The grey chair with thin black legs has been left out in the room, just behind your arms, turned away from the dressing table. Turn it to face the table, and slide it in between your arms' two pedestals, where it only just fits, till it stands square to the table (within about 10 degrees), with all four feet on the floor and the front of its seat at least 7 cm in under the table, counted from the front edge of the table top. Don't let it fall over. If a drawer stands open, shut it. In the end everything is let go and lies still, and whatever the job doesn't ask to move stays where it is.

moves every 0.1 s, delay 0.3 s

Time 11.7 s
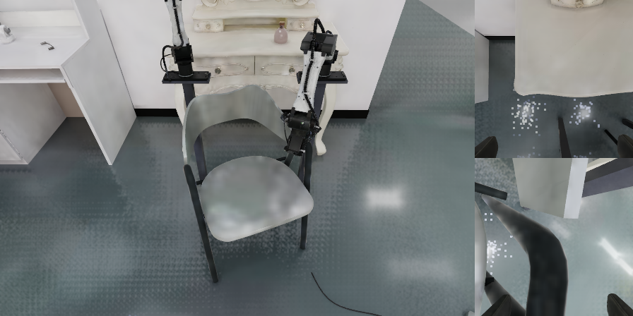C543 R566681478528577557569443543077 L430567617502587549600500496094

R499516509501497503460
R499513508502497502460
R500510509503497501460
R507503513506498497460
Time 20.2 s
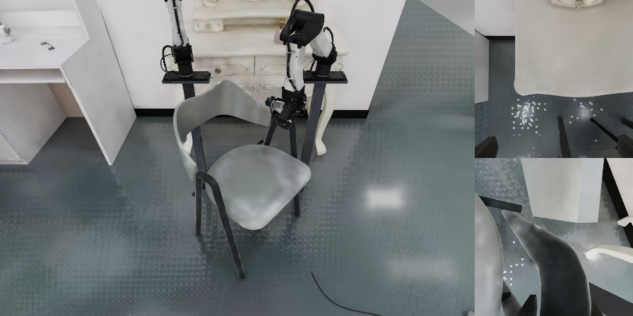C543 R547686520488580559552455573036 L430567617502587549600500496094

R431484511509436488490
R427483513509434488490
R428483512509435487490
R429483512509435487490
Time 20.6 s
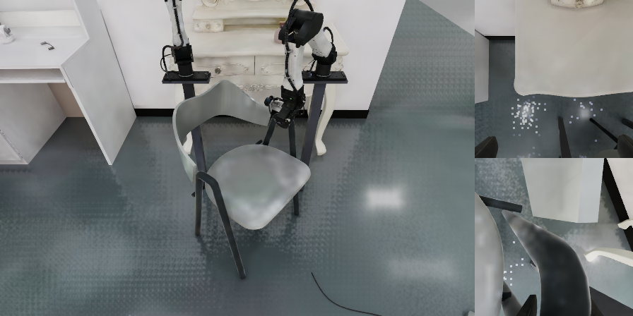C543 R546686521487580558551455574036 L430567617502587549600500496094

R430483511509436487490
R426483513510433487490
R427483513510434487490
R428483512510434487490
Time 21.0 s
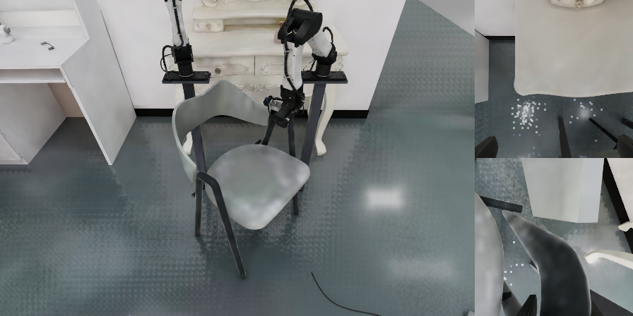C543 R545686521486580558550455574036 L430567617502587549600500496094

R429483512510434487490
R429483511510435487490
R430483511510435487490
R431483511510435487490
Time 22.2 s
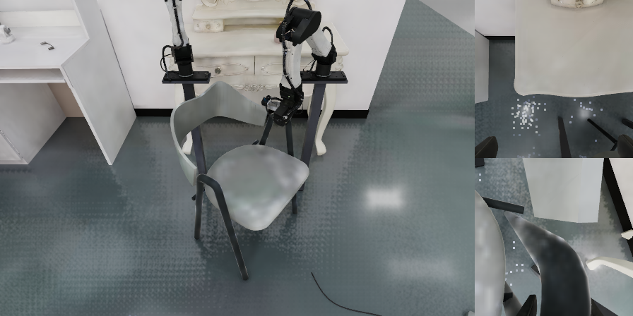C543 R542686521481581556546457578036 L430567617502587549600500496094

R432483516513436486490
R429482517514434486490
R431482517514436486490
R429482517514434486490
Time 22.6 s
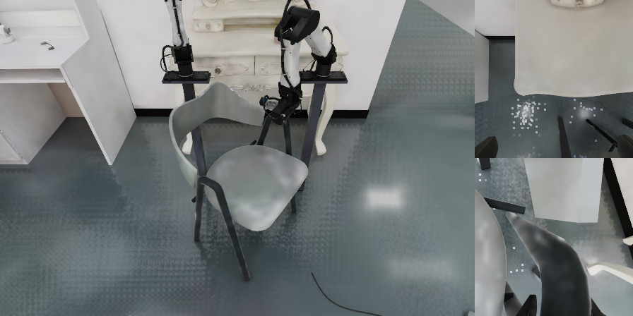C543 R539686522478581555543457580036 L430567617502587549600500496094

R431482517515435486490
R428482518515433486490
R431482517515435486490
R433482517516435486490
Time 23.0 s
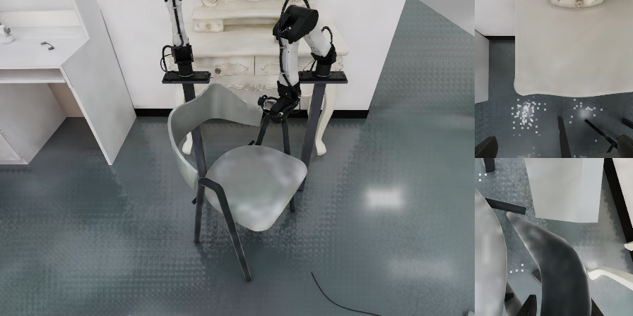C543 R537686522476581554540458581036 L430567617502587549600500496094

R430482517516434486490
R432482517516435486490
R429482517517433486490
R431482517517434486490
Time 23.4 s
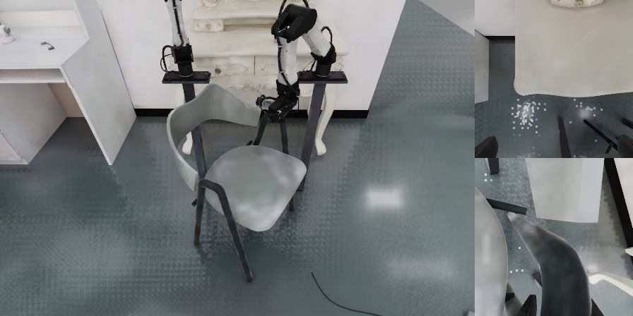C543 R535686523474581553538458583036 L430567617502587549600500496094

R433482516517435486490
R429482516517433487490
R431482515517434487490
R428481516518433487490
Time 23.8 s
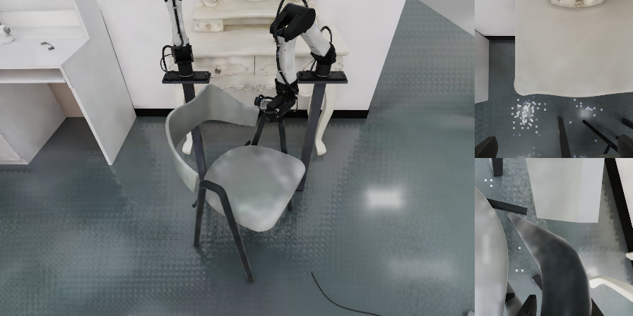C543 R532686523472581552536459584036 L430567617502587549600500496094

R431481516518434487490
R433481515518435487490
R435481515518435487490
R433481515519434487490
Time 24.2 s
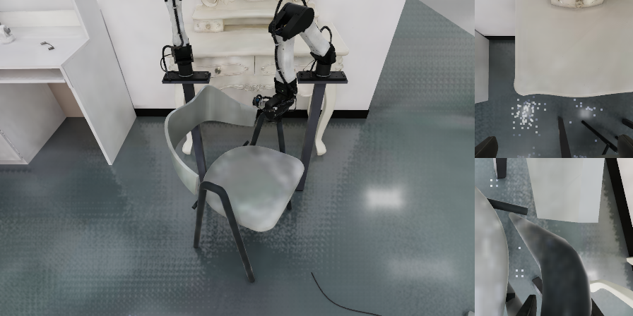C543 R530686524470581550533459585036 L430567617502587549600500496094

R432481515519434487490
R431481515519433487490
R431481515520433487490
R433481515520434487490
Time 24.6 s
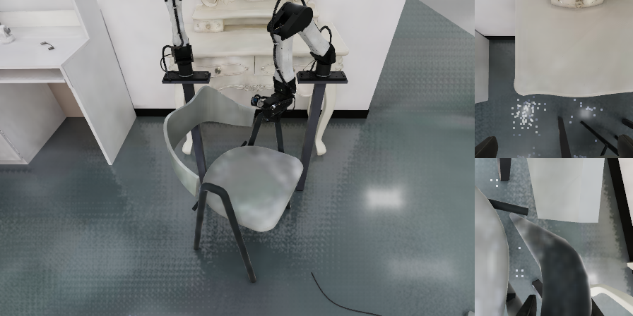C543 R528686524469581549531460586036 L430567617502587549600500496094

R432481515520433487490
R433481515521434487490
R434481515521434488490
R435481514521434488490
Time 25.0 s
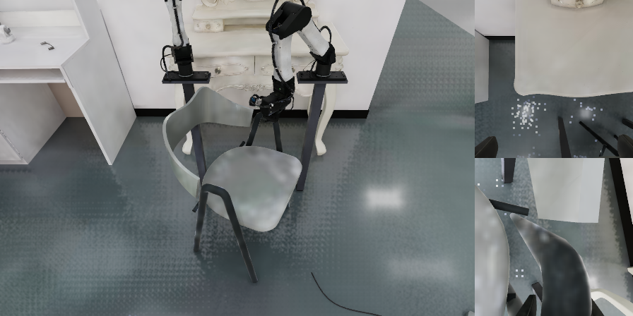C543 R526686524467581548528460587036 L430567617502587549600500496094

R438481514521435488490
R440481514521436488490
R443481514521437488490
R446481514522438488490
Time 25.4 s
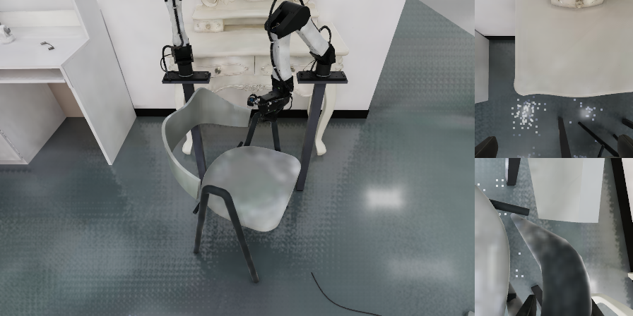C543 R523686525465581546525460588036 L430567617502587549600500496094

R448481514522439488490
R451481513522440488490
R453481513522441488490
R455481513522442488490
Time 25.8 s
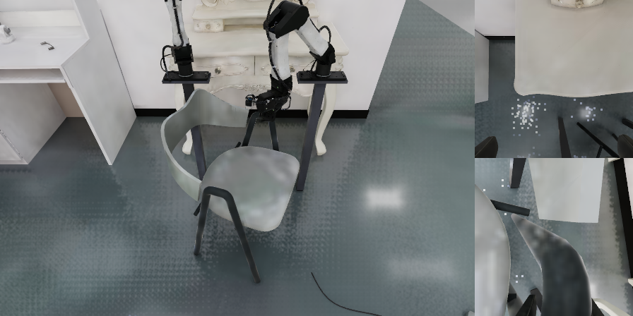C543 R521686525463581545522461589036 L430567617502587549600500496094

R457481513522443488490
R459481512522444488490
R461481512522445488490
R463481512523446488490
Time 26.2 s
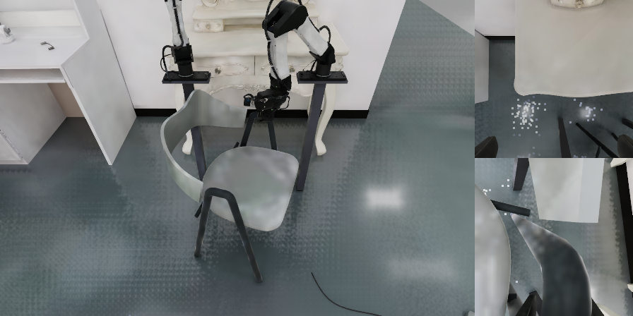C543 R519686525461581543519461590037 L430567617502587549600500496094

R465482511523447488490
R467482511523448488490
R469482510523449489490
R471482510523450489490
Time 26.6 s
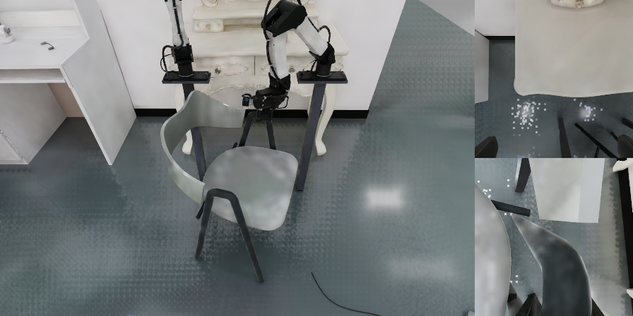C543 R517686526460581542516461591037 L430567617502587549600500496094

R472482510523451489490
R474482509523452489490
R475482509523453489490
R477482508523454489490
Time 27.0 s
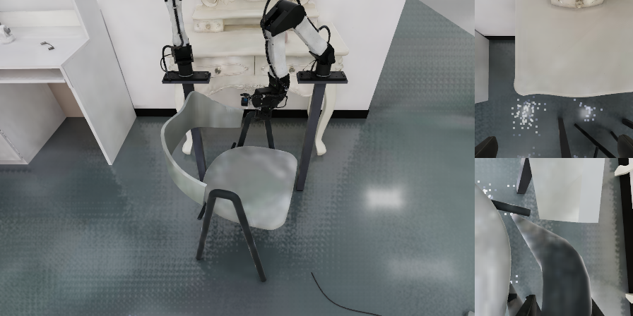C543 R515685526459581541513461591037 L430567617502587549600500496094

R478482508523454489490
R479482507523455489490
R481483507523456489490
R482483507523457490490
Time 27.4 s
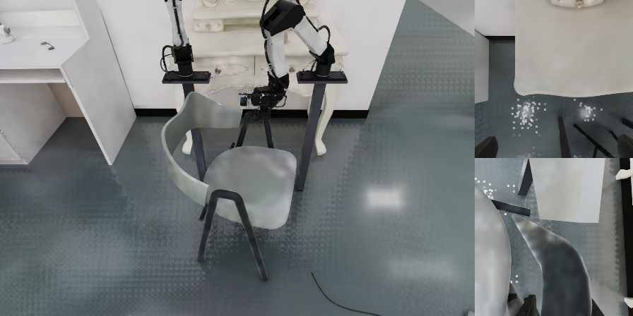C543 R514685527458581540510461591037 L430567617502587549600500496094

R483483506522457490490
R484483506522458490490
R485483505522459490490
R486483505522460490490
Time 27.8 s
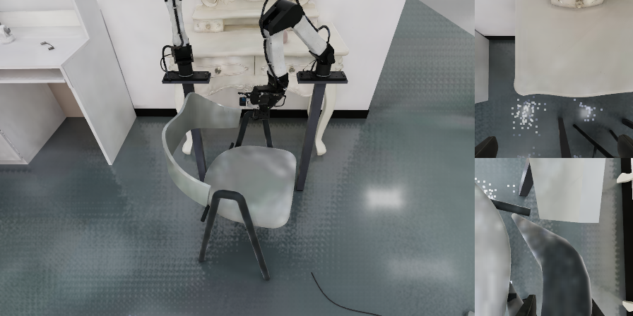C543 R513685527457581539508461592037 L430567617502587549600500496094

R487483504522460490490
R489483504522461490490
R489483503522462491490
R490484502522462491490
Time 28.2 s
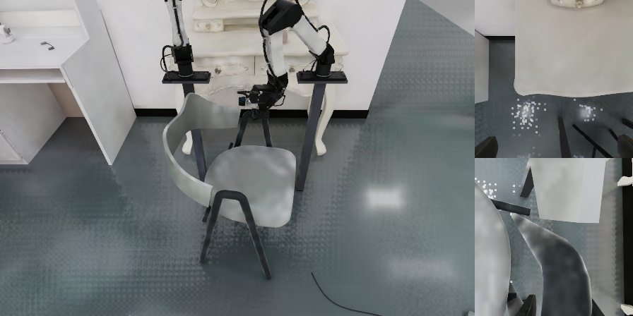C543 R512685528456581538505460592037 L430567617502587549600500496094

R492484502522463491490
R492484501522464491490
R493484501522464491490
R494484501522465491490
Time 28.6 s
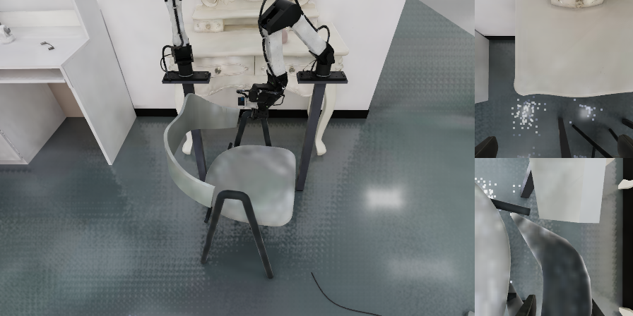C543 R511685528455582537503460592037 L430567617502587549600500496094

R495484500522465491490
R495484500522466491490
R495484500522466491490
R495484500522466491490
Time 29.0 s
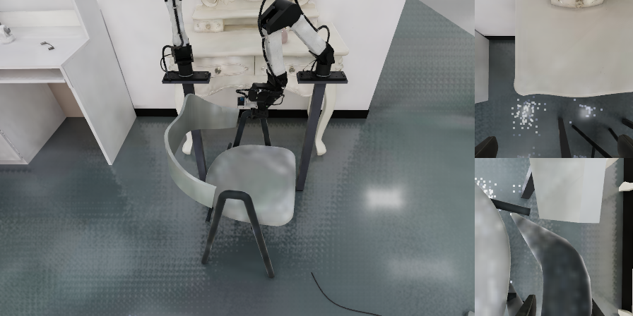C543 R510685528455582536502460592037 L430567617502587549600500496094

R494484501522465491490
R493484501522465491490
R492484501522464491490
R491484501522464491490
R491484501522463491490
R489484501522463492490
R488484501522462492490
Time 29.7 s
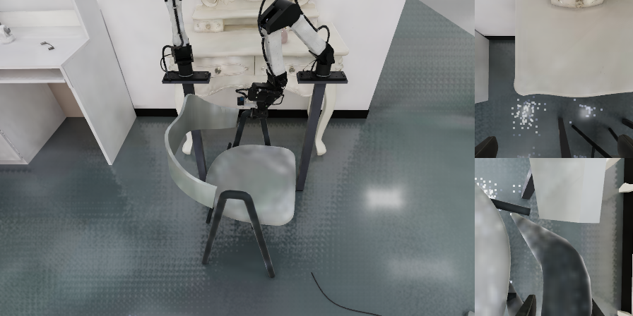C543 R510685529455582536501460592037 L430567617502587549600500496094

R486485501522461492490
R484485501522460492490
R481485501522459493490
R479485501522458493490
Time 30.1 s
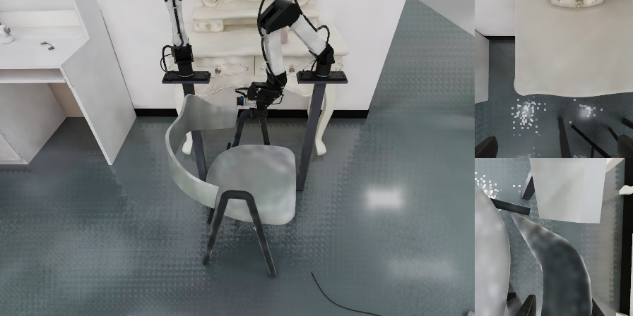C543 R509685529454582535499460592037 L430567617502587549600500496094

R476485501522456493490
R473485500522454493490
R469485500522453494490
R465485499522451494490
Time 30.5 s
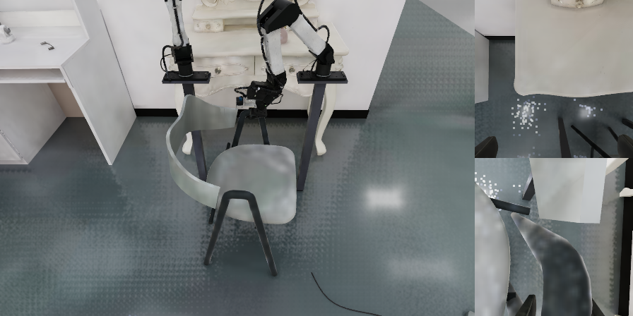C543 R508685529454582535497460591037 L430567617502587549600500496094

R461485499522448494490
R457485498522446495490
R452485497522444495490
R448485496522442495490
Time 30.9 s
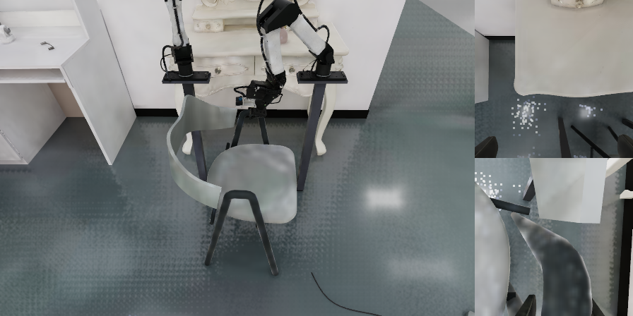C543 R508685530453582534496459591037 L430567617502587549600500496094

R444485495522440496490
R440485493522438496490
R436486492522436496490
R432486491522433496490
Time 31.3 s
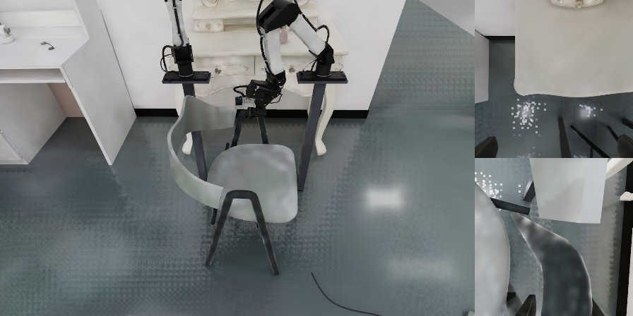C543 R507685530453582533494459591037 L430567617502587549600500496094

R429486489523431497490
R429486489523431497490
R430486489523432497490
R430486489523432497490
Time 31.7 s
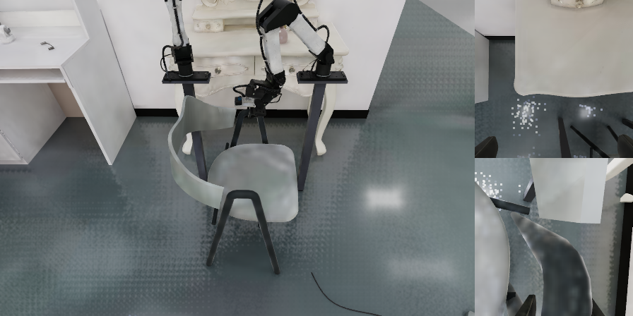C543 R507685530453582533493459591037 L430567617502587549600500496094

R426486487523430497490
R427486487523430497490
R428486487522431497490
R428486487522431497490
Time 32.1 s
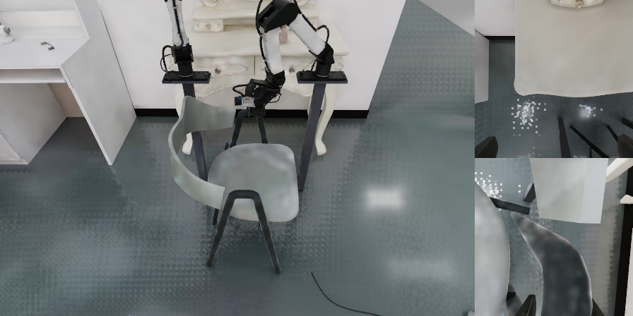C543 R506685530452582533492459591037 L430567617502587549600500496094

R429487487522431497490
R430487487522432497490
R431487487522432497490
R426487485522430498490
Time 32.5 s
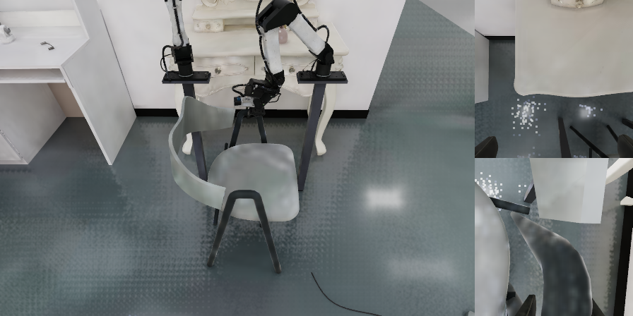C543 R505684530452582532491459591037 L430567617502587549600500496094

R427487485522430498490
R428487485522430498490
R429487485522431498490
R430487485522431498490
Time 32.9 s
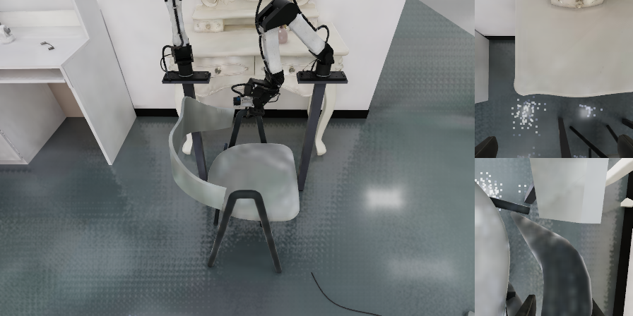C543 R505684530452582532490459591037 L430567617502587549600500496094

R430487485522431498490
R431487485522432498490
R427487483522429498490
R428487483522430498490
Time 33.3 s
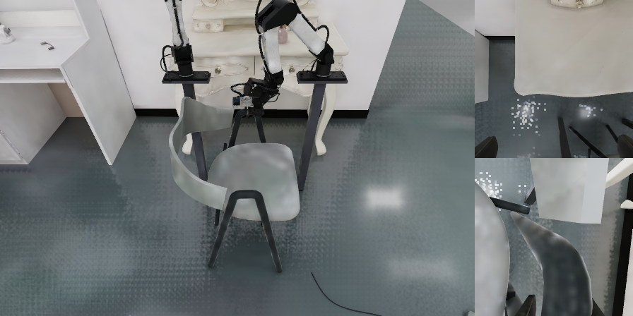C543 R504684530451582531489459590037 L430567617502587549600500496094

R429487483522430498490
R429488483522430498490
R430488483522431498490
R431488483522431498490
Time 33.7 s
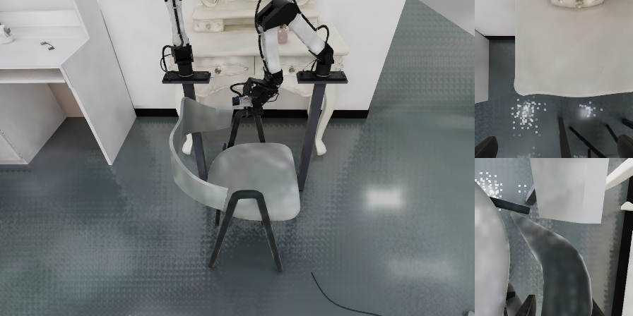C543 R503684530451582531488459590037 L430567617502587549600500496094

R427488481522429499490
R428488481522429499490
R429488481522430499490
R429488481522430499490
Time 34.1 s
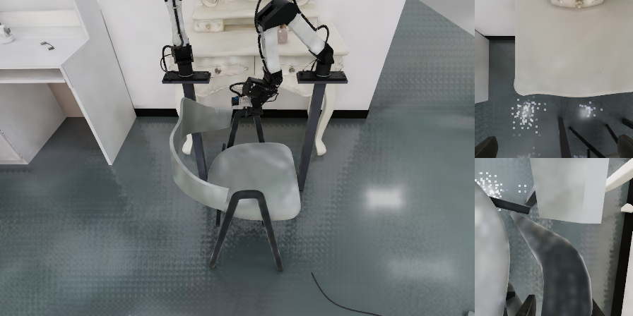C543 R502684530451582530486459590037 L430567617502587549600500496094

R430488481522430499490
R431488481522431499490
R427488479522429499490
R428489479522429499490
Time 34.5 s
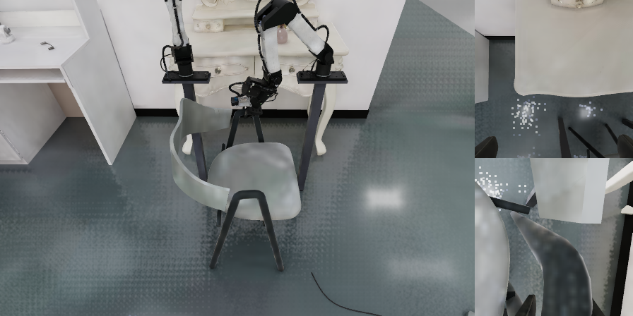C543 R502684530450582529485459590037 L430567617502587549600500496094

R429489479522429499490
R430489479522430499490
R431489479522430499490
R432489480521431499490
